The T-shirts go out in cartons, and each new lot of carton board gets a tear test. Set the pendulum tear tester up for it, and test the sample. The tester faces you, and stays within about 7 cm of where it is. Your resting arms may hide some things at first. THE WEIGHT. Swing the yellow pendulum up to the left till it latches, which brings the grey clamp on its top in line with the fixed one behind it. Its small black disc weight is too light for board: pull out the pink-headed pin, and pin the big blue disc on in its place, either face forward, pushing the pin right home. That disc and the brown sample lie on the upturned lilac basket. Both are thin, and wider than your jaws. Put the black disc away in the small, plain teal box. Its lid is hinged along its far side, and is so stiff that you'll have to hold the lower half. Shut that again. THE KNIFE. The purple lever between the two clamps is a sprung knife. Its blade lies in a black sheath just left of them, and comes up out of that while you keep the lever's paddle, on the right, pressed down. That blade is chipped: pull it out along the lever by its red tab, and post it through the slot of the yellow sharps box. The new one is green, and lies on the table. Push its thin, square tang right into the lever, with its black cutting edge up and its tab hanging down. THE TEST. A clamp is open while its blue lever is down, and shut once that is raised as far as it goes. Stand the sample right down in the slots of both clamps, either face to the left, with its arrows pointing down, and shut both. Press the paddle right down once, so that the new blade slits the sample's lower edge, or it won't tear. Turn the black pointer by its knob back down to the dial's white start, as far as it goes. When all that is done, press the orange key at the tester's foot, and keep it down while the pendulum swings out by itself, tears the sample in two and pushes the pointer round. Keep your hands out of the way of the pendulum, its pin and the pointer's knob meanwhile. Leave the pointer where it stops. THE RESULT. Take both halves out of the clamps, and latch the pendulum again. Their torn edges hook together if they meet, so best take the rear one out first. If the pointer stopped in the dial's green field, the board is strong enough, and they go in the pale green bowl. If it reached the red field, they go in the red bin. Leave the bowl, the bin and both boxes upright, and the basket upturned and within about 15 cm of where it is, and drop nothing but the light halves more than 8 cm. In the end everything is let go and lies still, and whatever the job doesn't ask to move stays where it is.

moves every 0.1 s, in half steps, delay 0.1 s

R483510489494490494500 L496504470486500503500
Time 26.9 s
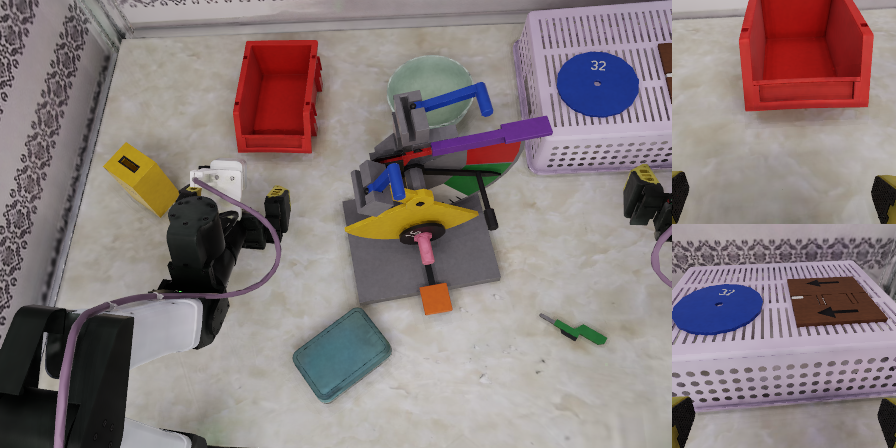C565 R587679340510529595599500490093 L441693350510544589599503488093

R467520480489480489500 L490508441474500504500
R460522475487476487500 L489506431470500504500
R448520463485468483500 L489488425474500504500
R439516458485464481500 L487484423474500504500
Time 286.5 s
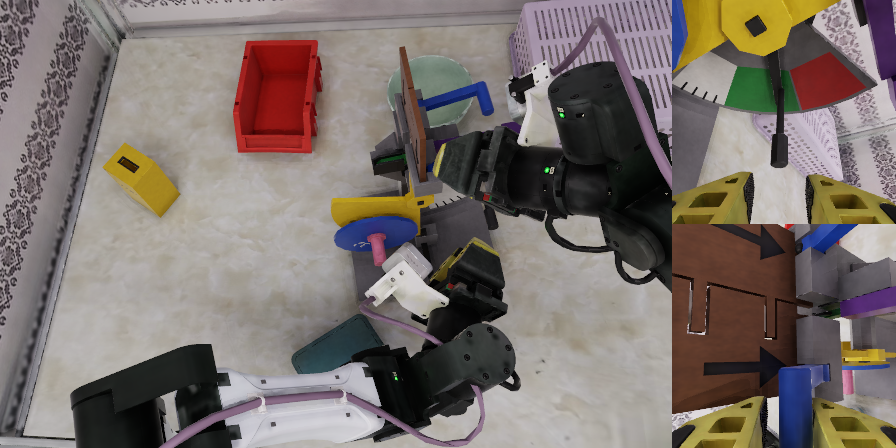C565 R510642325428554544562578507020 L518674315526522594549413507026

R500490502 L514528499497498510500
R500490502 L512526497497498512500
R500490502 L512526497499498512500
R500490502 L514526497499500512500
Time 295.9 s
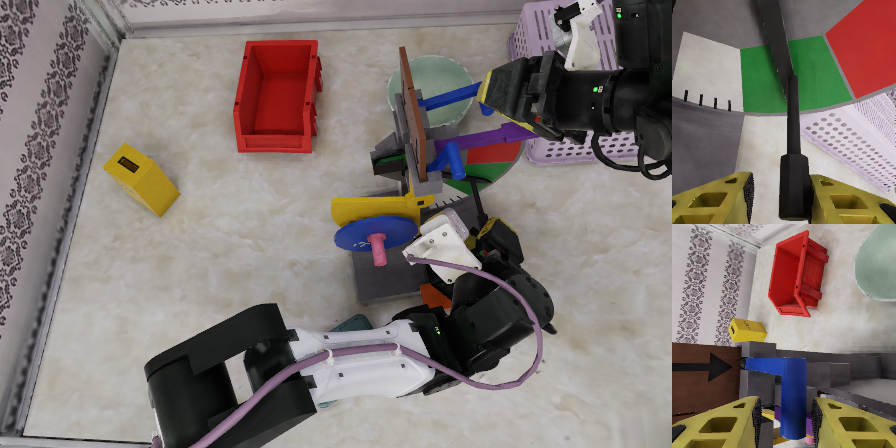C565 R523645347426551544561579511026 L524686327518535592574434511026

R495514510498506498493 L445542490492498569500
R497510510498506498493 L443540490492498569500
R498506504492508497500 L441538490493498571500
R498498496486510495500 L441534490491498571500
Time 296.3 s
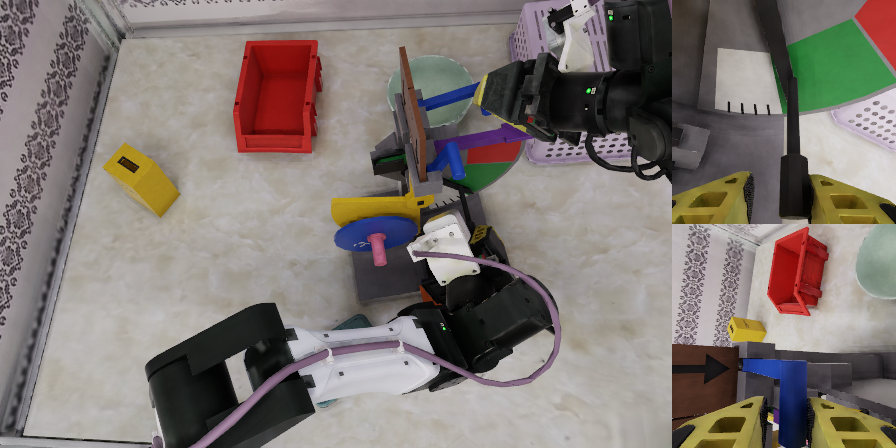C565 R522645348426551544561578511020 L519690326508542591589455513026

R490484495486510495500 L439530490491500571500
R484472495490508497500 L437526488491500571500
R474468496492508499500 L433524488493498571500
R468470494494506500500 L431520488493498571500
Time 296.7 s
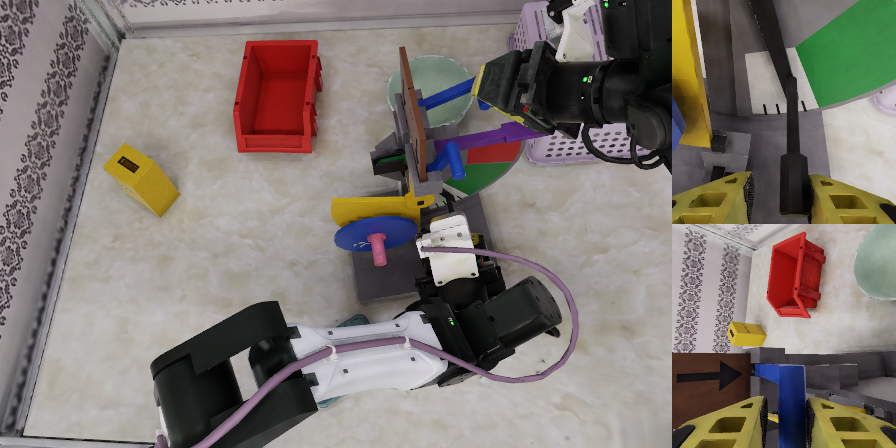C565 R521641348429554545563578507020 L514693325498546589597480513026

R462476494494506500500 L456514495497498544500
R460480495494504500500 L478508499499498522500
R464486494494502500500 L490504501503498508500
R470490494496500500500 L490504501502498506500
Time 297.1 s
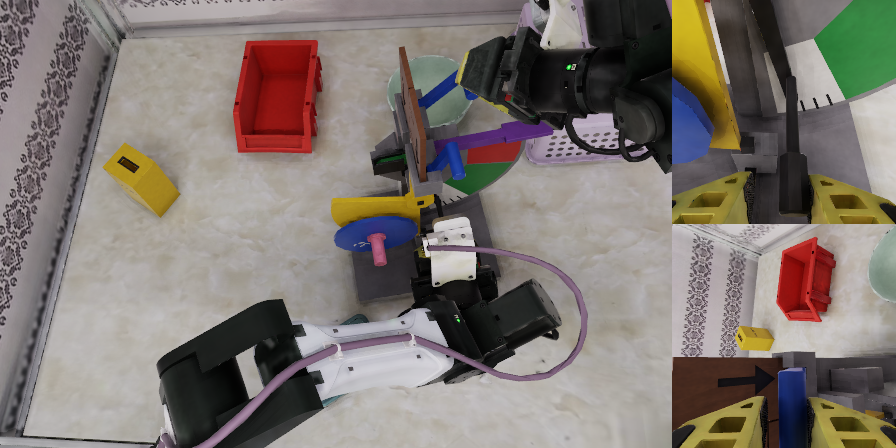C565 R516636348429553547563577507020 L511694325491547588599494513026

R476496494 L488504501501498508500
R476496494496500500500 L488506501501498508500
R474494494498498502500 L488506501501498508500
R474494494 L488504499501498508500
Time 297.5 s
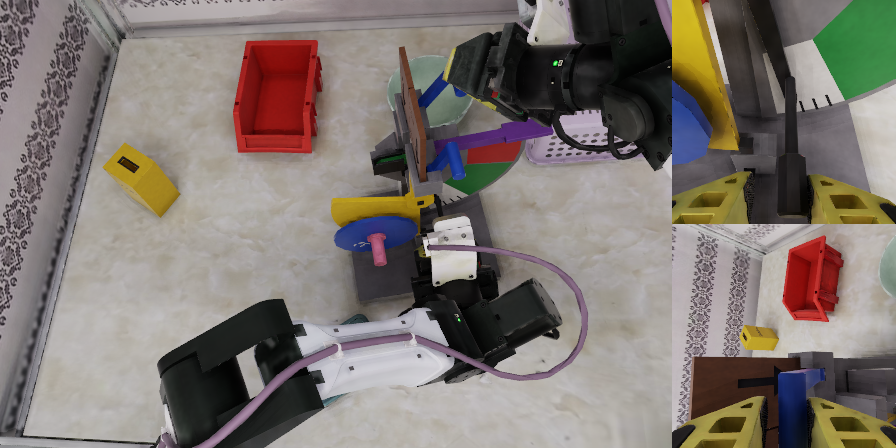C565 R513634348429553547563577507020 L511694325491547588599493513026

R474494494498496502500 L488504499501498508500
R474492494 L488504499501498508500
R480496493 L490504499501498508500
R484498495 L492502499502498506500
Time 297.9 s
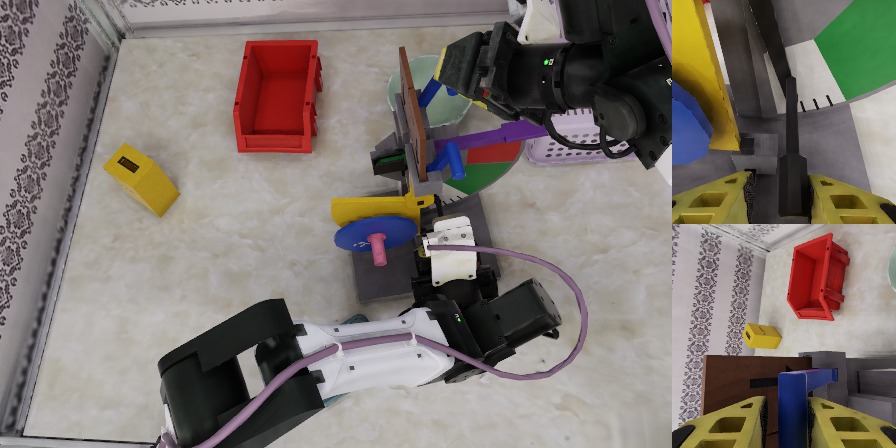C565 R511633348429553546563577508020 L510694325491547588599494514026

R484496493 L492502501
R484496493 L496500500
R484496493
R484496493
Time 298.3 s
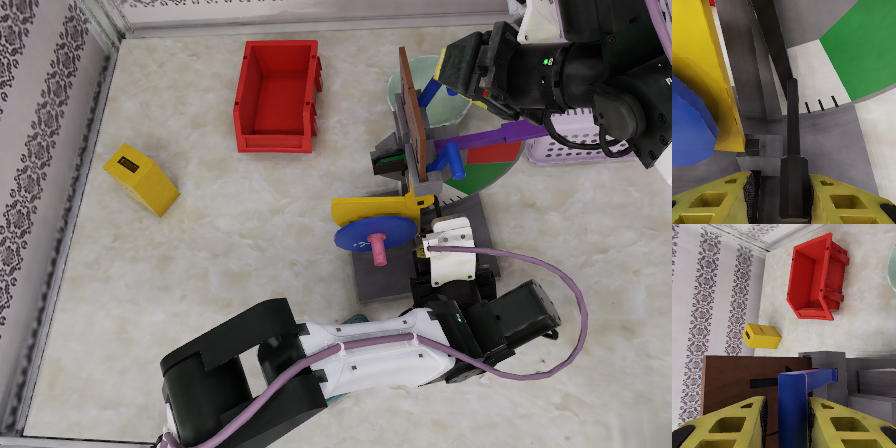C565 R511633348429553546563577508020 L510694325489546588599496514026

R484496495
R486496495
R488494495
R490492495502496504500
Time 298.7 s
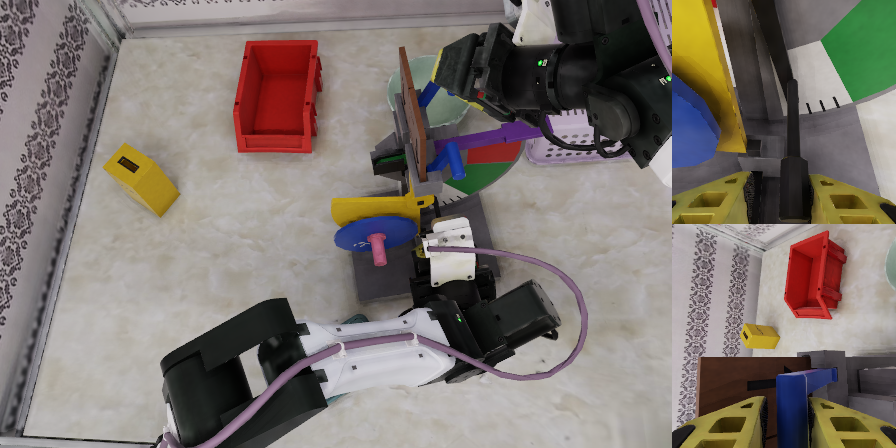C565 R511634348430554546564577506020 L509694325489545588599496514026

R492490495504496504500
R492490495504496504500
R503492490504492504506 L494504498498498502500
R513494485504488506506 L490506499
R532492472500490502500 L492506501498496502500
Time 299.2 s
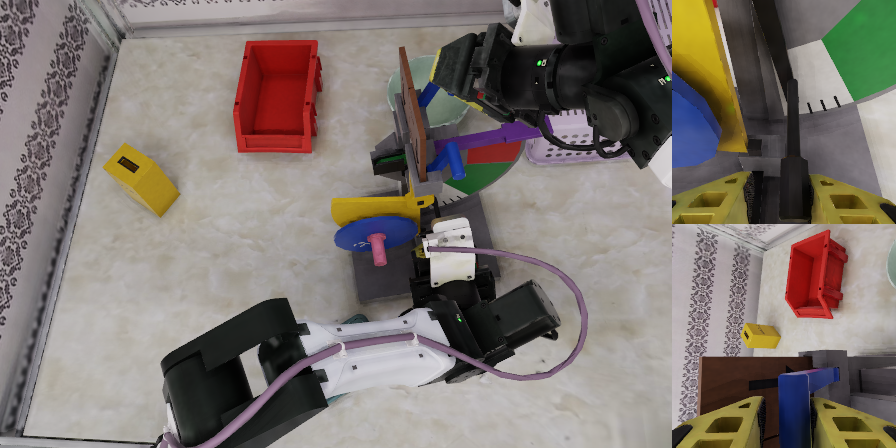C565 R510634347429554545563577507023 L509694325489546588599496515026

R553490458496492500500 L492508503
R565490458505486488500 L492508503
R571492453515478479500 L492506503
R572500465522472470500 L508498499501496486500
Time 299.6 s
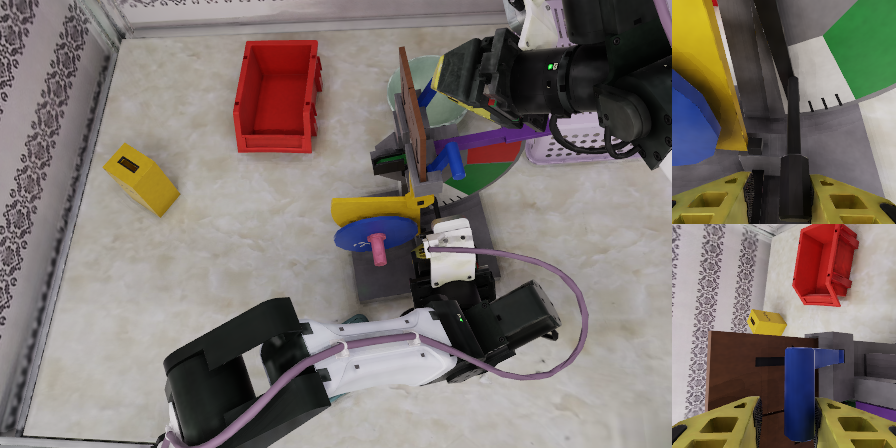C565 R511633344425553540561578511025 L509695325488546588599497515026

R569508477528470464500 L522492497502496468500
R569518485527470460500 L511484479502494474500
R569532489525470456500 L499478460503492482500
R572550495521472453500 L496478444495498490500
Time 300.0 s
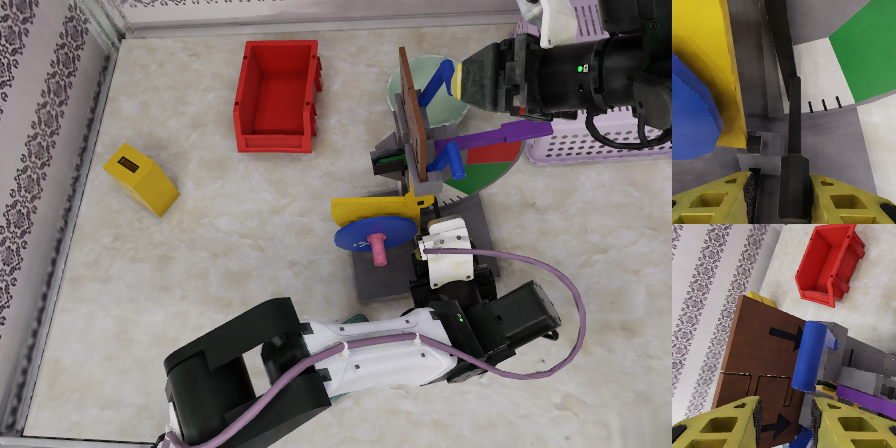C565 R516628341424554536565568535025 L510695325489546588598490518026

R574562499519472451500 L498478432488506499500
R576568501517472449500 L506482441480520503495
R578566501517472449500 L521488453472530502495
R578560501519472449500 L521504457464538502490
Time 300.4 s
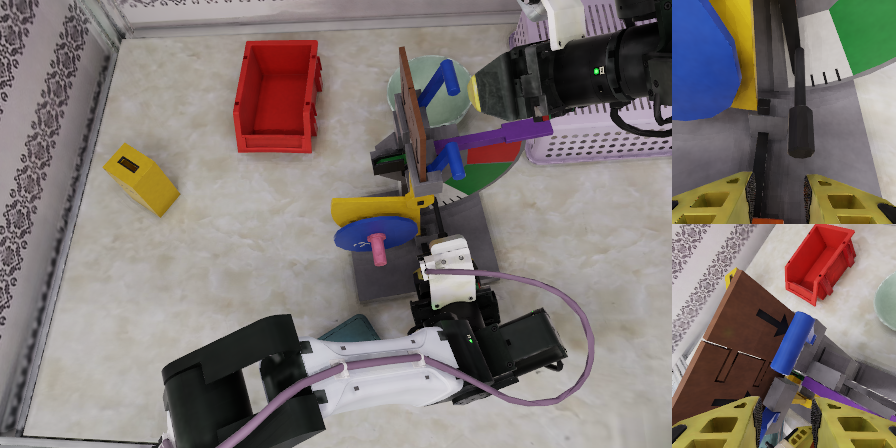C565 R520630341427560533566550556025 L510695317490549586598492516023

R580560501519474447500 L517522453456544507492
R580558501519474447500 L507532449452544509482
R582560501517474447500 L503532450452544509486
R581562509519476447474 L494516466464532504500
